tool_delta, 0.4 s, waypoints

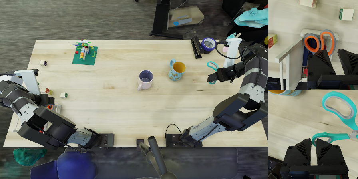R 420 698 320, -24 96 16, 94 20 27, 10. L -482 755 208, -9 98 17, 99 7 12, 24. Camera 863, 0 93 36, 100 0 0

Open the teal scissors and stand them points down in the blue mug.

R602395450520557554490 L500501500501500501499
